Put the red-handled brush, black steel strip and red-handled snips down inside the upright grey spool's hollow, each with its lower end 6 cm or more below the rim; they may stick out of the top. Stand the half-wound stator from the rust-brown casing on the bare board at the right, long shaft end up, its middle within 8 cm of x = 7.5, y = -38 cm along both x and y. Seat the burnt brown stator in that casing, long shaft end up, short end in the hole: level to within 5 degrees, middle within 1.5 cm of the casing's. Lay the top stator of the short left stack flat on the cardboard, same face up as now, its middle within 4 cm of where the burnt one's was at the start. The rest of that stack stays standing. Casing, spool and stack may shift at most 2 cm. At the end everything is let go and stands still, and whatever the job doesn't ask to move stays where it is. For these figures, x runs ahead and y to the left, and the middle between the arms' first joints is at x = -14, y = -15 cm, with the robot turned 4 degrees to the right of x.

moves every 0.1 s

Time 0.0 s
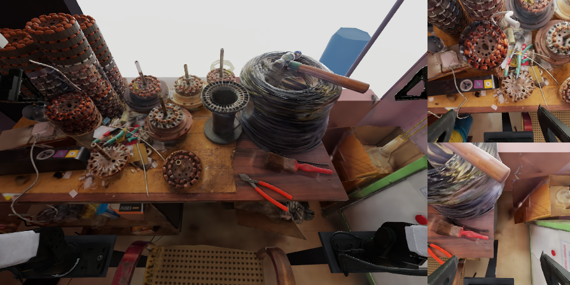C554 R617568331498587549600501502092 L397568329501588548600500499092

R488508496499496499495
R476516491497492498495
R478514491498492499500
R477511489499492498492
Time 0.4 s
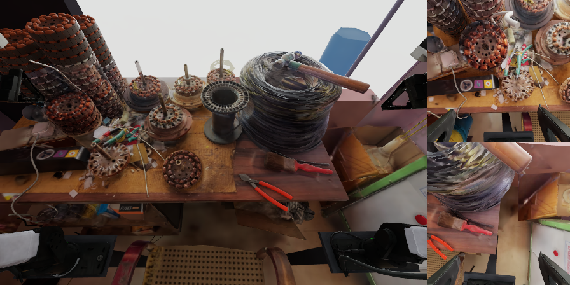C554 R611573329495590544599500511086 L397568329501588548600500499092

R473513488500491498492
R467518485499489498500
R467520485498490497492
R468520485498490497492
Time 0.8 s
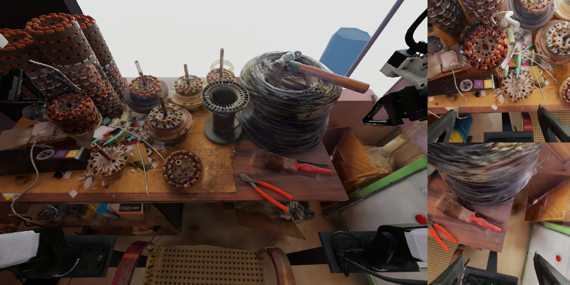C554 R601579325491591541597499524076 L397568329501588548600500499092

R469520486498490497500
R470520486498491497492
R469520486498491498492
R469520486498491498500
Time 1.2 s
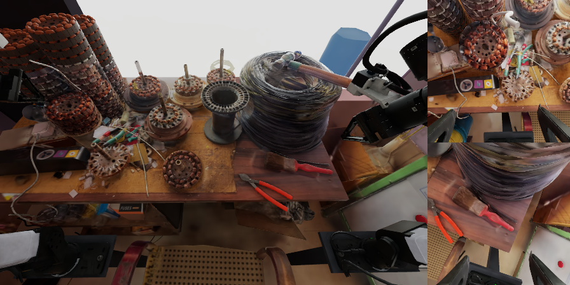C554 R588588320489593534592497539066 L397568329501588548600500499092

R469520486498491498492
R469520486498490498492
R469521487498491498500
R469523488497491497493
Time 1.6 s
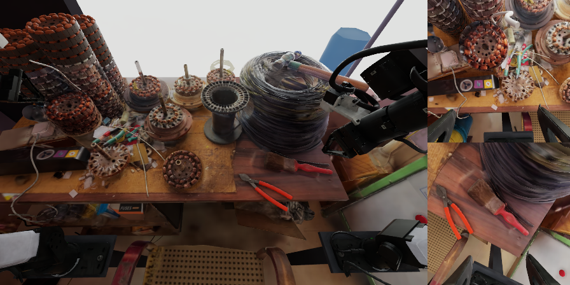C554 R576595315486595530585496552057 L397568329501588548600500499092

R469525488496491497493
R469527489496491497500
R469527490496491497500
R468527491496491497500
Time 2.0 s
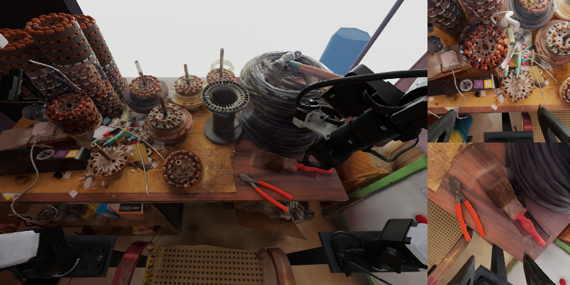C554 R565603312485596524578496563052 L397568329501588548600500499092

R468528491496491497500
R469529493496491497494
R469529494496491497494
R469529495496491497500
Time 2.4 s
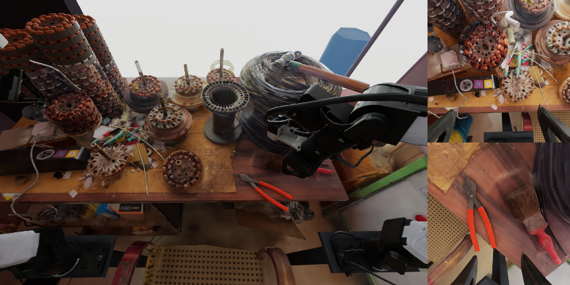C554 R555611310486597519571496571047 L397568329501588548600500499092

R469529495496491498500
R471526496496492498500
R474522497497492499500
R476516499497493500500
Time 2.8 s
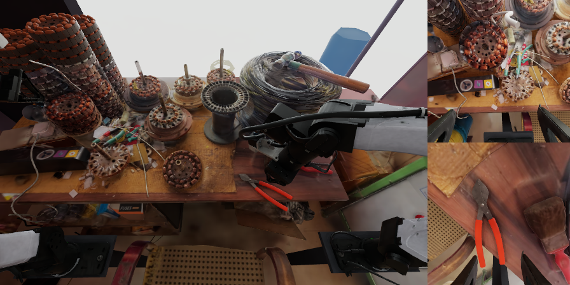C554 R546623309490599513564496577047 L397568329501588548600500499092

R480507500499495502500
R481503500499495503500
R481502500500495503500
R481503501499494503500
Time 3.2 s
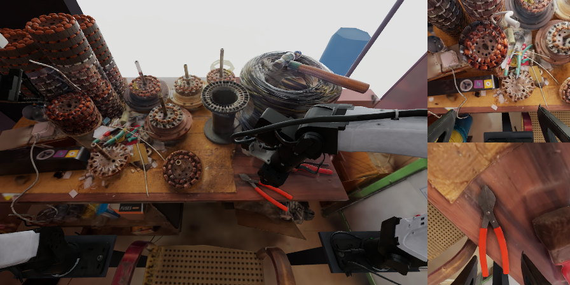C554 R542626309490599512562497578047 L397568329501588548600500499092

R483503500499495502500
R484501500499495502500
R483501500500495503500
R483501501500495503500
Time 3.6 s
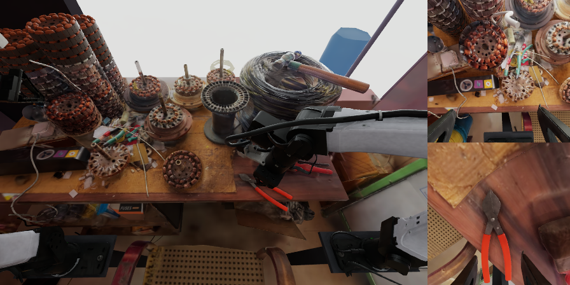C554 R540628309491599511560497580047 L397568329501588548600500499092

R484501500499495503500
R487499500499496503500
R489497500500497503500
R489496500500497503500
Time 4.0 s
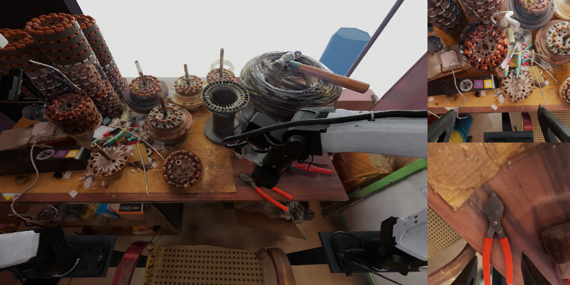C554 R539629309491599510559497581047 L397568329501588548600500499092

R489496500500497503500
R490496501500497503500
R490496500500497503500
R490496500500497503500
R491496500500497503500
R491496500500498503500
R490496500500498503500
R490496500500498503500
R491496500500498503500
R491496500500498503500
R491496500500498503500
R491496500500498503500
R482505506498497499500
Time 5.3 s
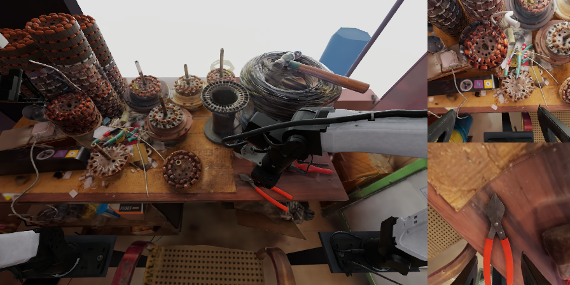C554 R537629310490599510558498581047 L397568329501588548600500499092

R475514511495497495500
R476525512493498491500
R480528511492498490500
R486524507495499494500
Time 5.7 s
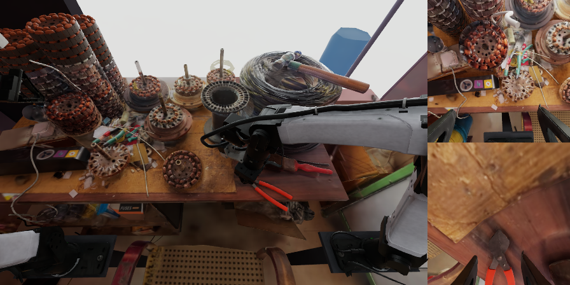C554 R529637315499600503557498582047 L397568329501588548600500499092

R491520504497499497500
R498510500
R498504500
R497501500
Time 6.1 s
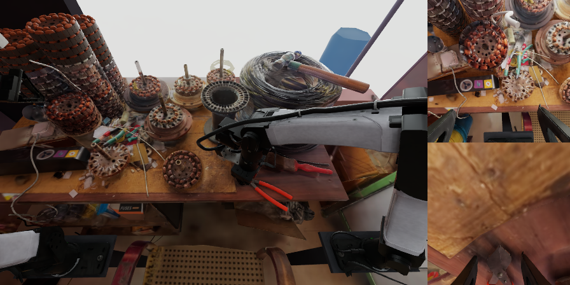C554 R529640315501600501557498582047 L397568329501588548600500499092

R498501500
R498501500500499501460
R498501499500499501460
R499501499499499500475
